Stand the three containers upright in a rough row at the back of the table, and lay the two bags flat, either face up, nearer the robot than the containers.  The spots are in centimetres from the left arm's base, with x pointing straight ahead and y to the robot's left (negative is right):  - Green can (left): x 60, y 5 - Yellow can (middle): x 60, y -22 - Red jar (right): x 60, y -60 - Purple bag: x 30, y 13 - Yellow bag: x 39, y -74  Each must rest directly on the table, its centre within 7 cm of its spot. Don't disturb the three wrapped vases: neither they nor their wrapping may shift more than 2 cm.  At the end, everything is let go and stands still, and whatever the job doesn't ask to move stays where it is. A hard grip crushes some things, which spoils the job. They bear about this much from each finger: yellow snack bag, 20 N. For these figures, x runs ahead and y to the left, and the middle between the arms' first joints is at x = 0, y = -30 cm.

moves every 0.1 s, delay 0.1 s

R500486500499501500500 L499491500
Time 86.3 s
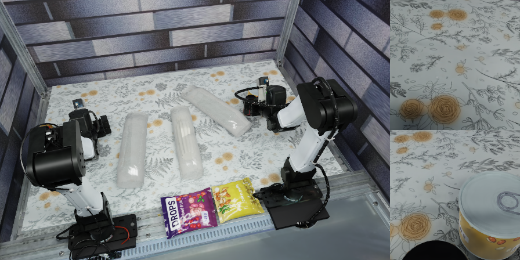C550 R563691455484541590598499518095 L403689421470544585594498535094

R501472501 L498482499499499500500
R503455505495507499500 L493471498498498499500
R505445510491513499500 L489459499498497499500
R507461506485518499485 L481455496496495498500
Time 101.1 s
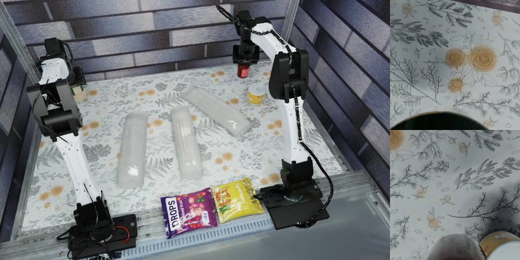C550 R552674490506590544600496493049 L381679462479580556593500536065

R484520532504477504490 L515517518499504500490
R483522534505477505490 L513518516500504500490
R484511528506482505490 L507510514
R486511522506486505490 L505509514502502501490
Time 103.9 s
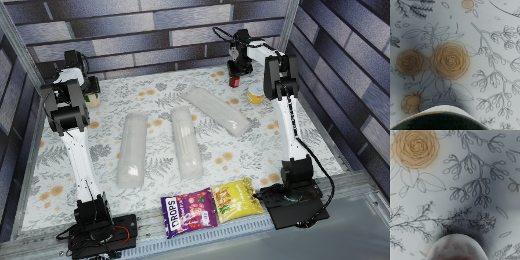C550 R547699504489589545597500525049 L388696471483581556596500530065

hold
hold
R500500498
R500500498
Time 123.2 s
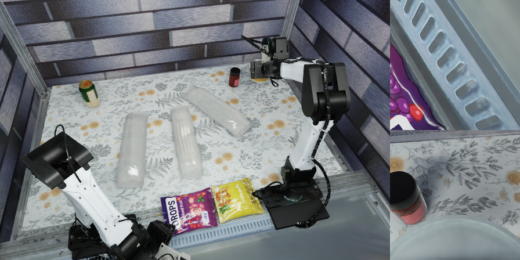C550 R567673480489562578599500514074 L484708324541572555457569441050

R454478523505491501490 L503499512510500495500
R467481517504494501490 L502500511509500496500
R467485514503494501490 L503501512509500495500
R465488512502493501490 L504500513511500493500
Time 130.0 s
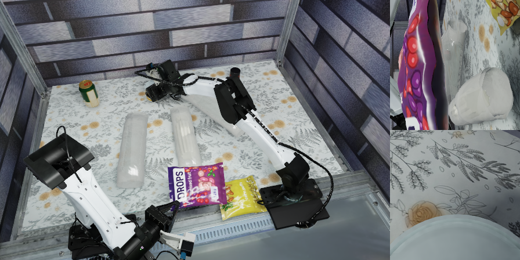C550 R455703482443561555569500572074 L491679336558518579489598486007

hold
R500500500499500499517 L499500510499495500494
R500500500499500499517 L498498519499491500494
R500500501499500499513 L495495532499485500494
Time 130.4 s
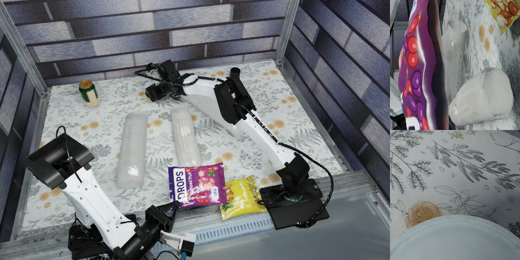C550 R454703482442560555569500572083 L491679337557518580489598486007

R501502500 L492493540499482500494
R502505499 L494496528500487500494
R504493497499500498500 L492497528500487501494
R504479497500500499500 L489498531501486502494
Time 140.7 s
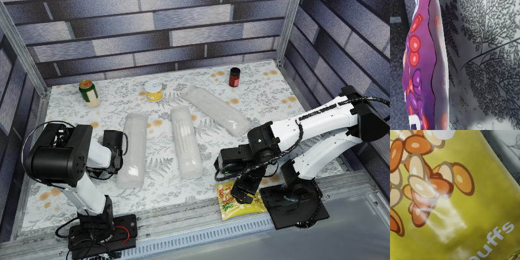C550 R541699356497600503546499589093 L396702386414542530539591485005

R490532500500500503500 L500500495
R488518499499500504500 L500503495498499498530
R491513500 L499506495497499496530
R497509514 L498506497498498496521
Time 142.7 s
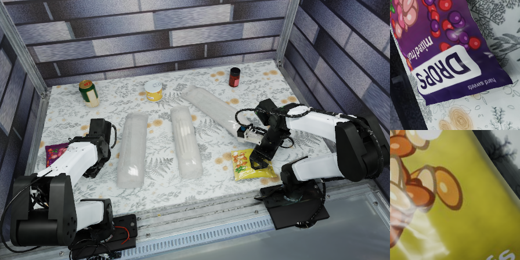C550 R559706392482598503551506586094 L402693373433571522567570476034

R546509522500494488500 L488461499502497506500
R546509525501492488500 L488467503505497507500
R547509528502492489500 L488476504505497508500
R545509528502493489500 L488481505505497508500
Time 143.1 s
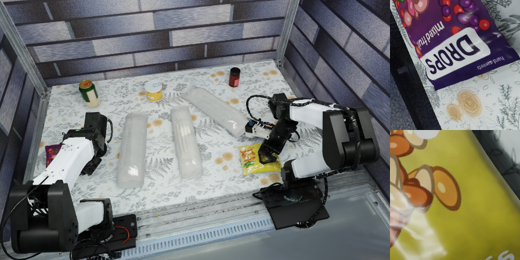C550 R568706398483598502551507586094 L402687371435573519568568473034

R545509532503493489500 L488481507506497509500
R546508535503492489500 L487480509507497509500
R546509536504494489500 L487480510508497509500
R546508540505494489500 L488481509508497509500
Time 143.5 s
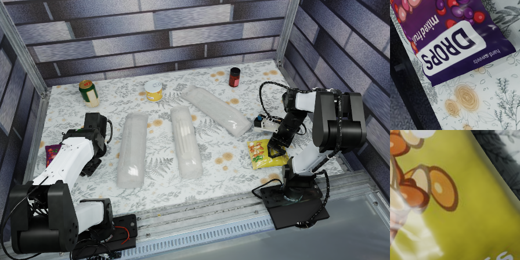C550 R577707404483598498549511586094 L402687370435574518569567471034

R546509544506494489500 L489483507507497509500
R544509544507495489500 L491487504505497507500
R544509549507496489500 L494491502503498505500
R544509553508496489500 L496496501501499503500
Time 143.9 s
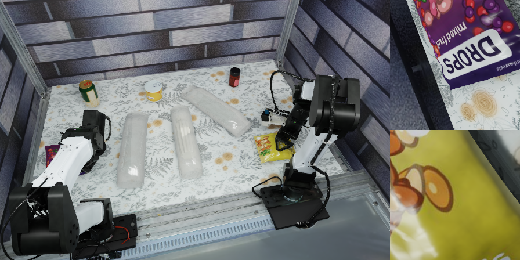C550 R584707412483598495548513587094 L400683373431569521565572477034

R543509553508496490500 L498498500
R541509556509497490500
R538509559509497490500
R535510557508498491500
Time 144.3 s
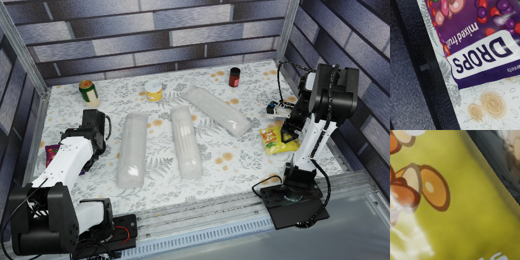C550 R591706422484599495547512588094 L399682373429567521564574478034

R531510558508498492500
R528511559507499493500
R525511556507499493500
R520512557507499494500
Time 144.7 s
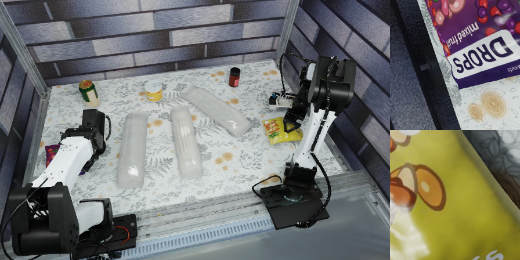C550 R596706435487599496546509588094 L399682373429567521563574478034

R515513557506500495500
R514513554505500495500 L501502499
R507514555505500496500 L501502499
R502515554504501496500 L501502499
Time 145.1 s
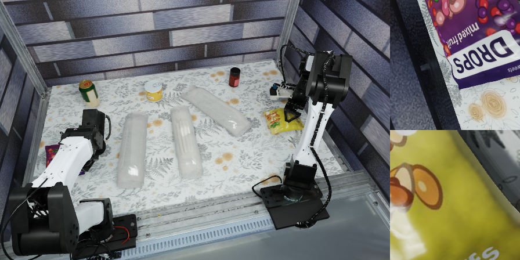C550 R599706449489599498545506589094 L399682373429567521563574478034

R500516549503502497500 L501502499
R498517547503502498500 L501502499
R496518544 L501502499
R498518533 L501502499
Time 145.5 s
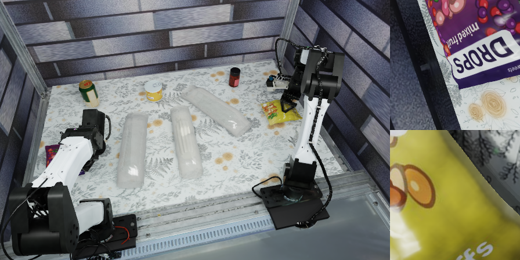C550 R599705462492600501544503590094 L399682373429567521563574478034

R499519521
R501506509
R502493507
R502480507
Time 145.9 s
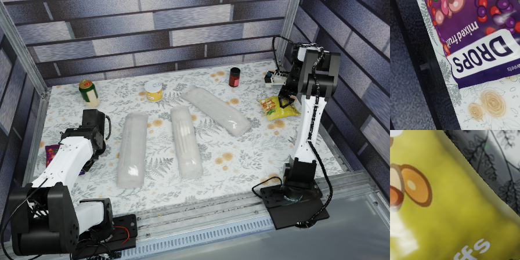C550 R598704467493600503545501589094 L399682373429567521564574478034

R501473505
R499473499497501501500
R498478494495501502500
R498483492495501502500
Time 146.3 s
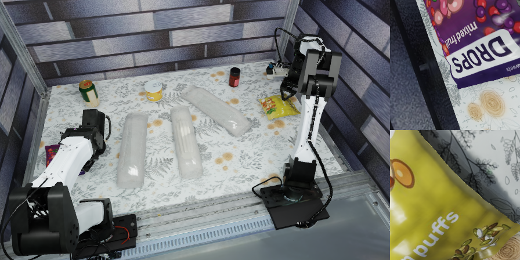C550 R599695471494600507545496589094 L399682373429567521564574478034

R498486492495501502500
R498490493495501502500
R498490495496501502500
R499492496496501502500
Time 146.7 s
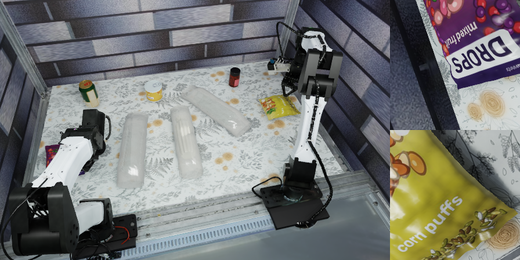C550 R599690470494600505545498589094 L399682373429568521564574478034

R499495496496501502500
R499496496496501502500
R499498496496501502500
R499501496496501502500
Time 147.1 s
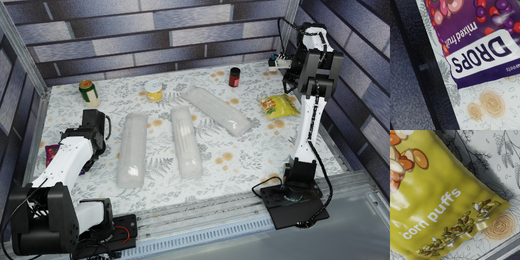C550 R599686470494600506545498589094 L399682373429568521564574478034

R499504497496501502500
R499506497496501502500
R499506499497501501500
R499507499497501501500
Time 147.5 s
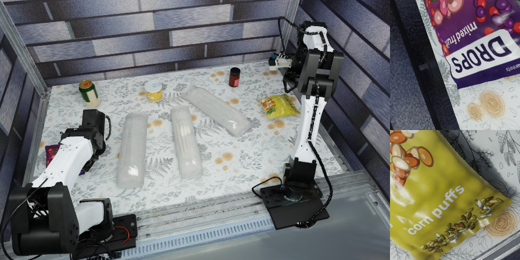C550 R599685469494600505545498589094 L399682373429568521564574478034

R499507499497501501500
R499506499497501501500
R499504499
hold
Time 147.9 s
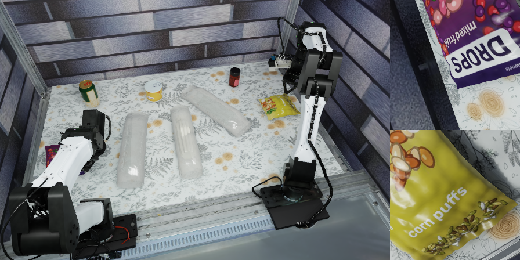C550 R599686469494600502545501589094 L399682373429568521564574478034

hold
hold
hold
hold
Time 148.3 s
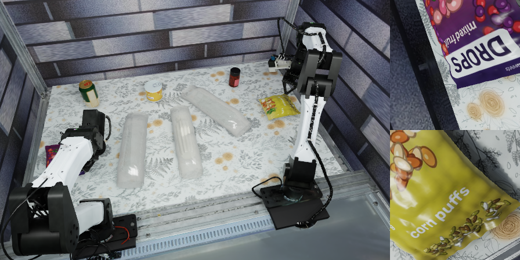C550 R599687469493600502546502589094 L399682373429568521564574478034

hold
hold
hold
hold
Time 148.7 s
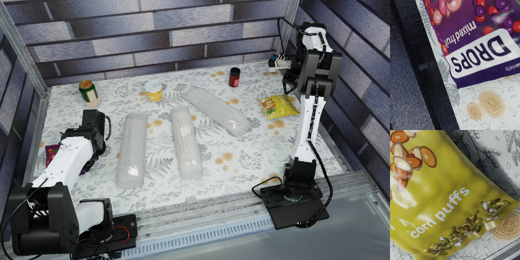C550 R599687469494600502546502589094 L399682373429568521564574478034

hold
hold
hold
hold
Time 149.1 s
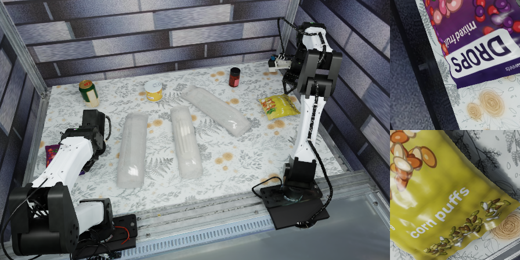C550 R599687469493600502546502589094 L399682373429568521564574478034

hold
hold
hold
hold
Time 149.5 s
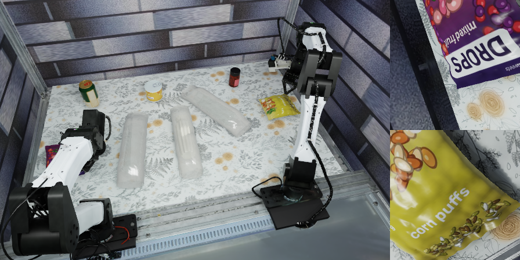C550 R599687469493600502546502589094 L399682373429568521564574478034

done
